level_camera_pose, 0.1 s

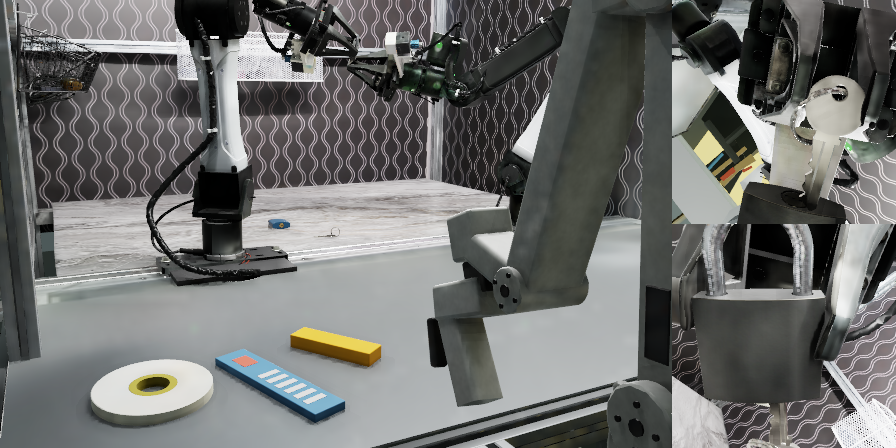R 38 -55 1301, -97 -22 -10, 12 -81 58, 15. L 30 -91 1247, 89 41 17, 17 -66 73, 34. Camera 271, 0 21 98, 100 0 0
R509486575403478490512419558015 L507477562589541517517434573034

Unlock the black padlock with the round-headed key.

R510488576403479491512419558000 L507478562588543518516435574000
